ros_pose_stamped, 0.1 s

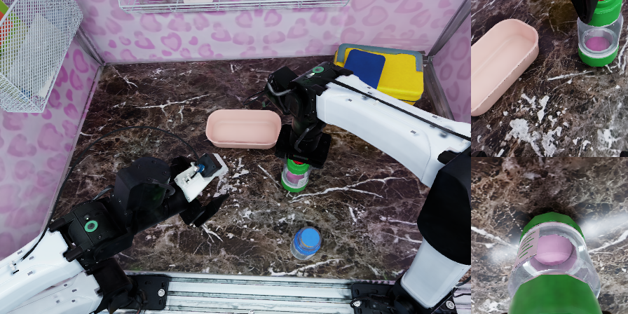R 282 -97 121, -3 -1 -100, -31 -95 2, 53. L 211 92 173, 57 -57 -59, -79 -59 -19, 81. Camera -4 -8 699, 46 9 -88, 4 -100 -8
right_pose: {position: {x: 0.2817, y: -0.0969, z: 0.1211}, orientation: {x: 0.988, y: -0.156, z: -0.016, w: 0.005}}
right_gripper: {position: 0.0525}
left_pose: {position: {x: 0.2106, y: 0.0919, z: 0.1728}, orientation: {x: 0.777, y: -0.438, z: 0.437, w: 0.122}}
left_gripper: {position: 0.0807}

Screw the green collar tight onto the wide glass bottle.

right_pose: {position: {x: 0.2820, y: -0.0988, z: 0.1190}, orientation: {x: 0.988, y: -0.155, z: -0.016, w: 0.011}}
right_gripper: {position: 0.0114}
left_pose: {position: {x: 0.2103, y: 0.0930, z: 0.1717}, orientation: {x: 0.778, y: -0.436, z: 0.435, w: 0.121}}
left_gripper: {position: 0.0816}
